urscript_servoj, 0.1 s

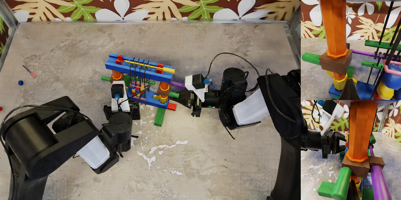R joints 12 124 45 63 -71 -19, 352 -62 76, 11 99 -11, 99 -11 4, 0. L joints -47 122 34 79 -48 -8, 374 87 76, 99 1 -12, 1 -100 3, 0. Camera -6 -5 720, 48 1 -88, 1 -100 -1
servoj([0.2056, 2.1650, 0.7784, 1.1021, -1.2344, -0.3248]) # right
rq_move(255) # right
servoj([-0.8206, 2.1309, 0.5924, 1.3824, -0.8354, -0.1407]) # left
rq_move(255) # left

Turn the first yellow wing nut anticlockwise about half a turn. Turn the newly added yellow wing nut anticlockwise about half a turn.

servoj([0.2140, 2.1685, 0.7707, 1.0961, -1.1543, -0.3086]) # right
servoj([-0.7986, 2.1618, 0.5883, 1.4260, -0.7718, -0.1157]) # left
